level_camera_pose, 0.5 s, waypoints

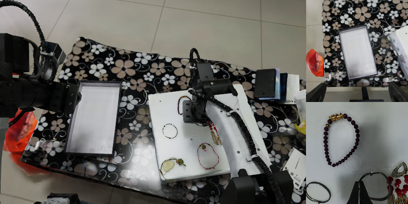R 142 682 284, -1 99 14, 100 1 -1, 2. L -239 489 272, 10 87 48, 97 2 -23, 94. Camera 812, 0 89 45, 100 0 0
R535671321499599514600501499002 L440622318510587548597502477094

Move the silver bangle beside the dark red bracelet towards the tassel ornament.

R536674320499599513600501498000
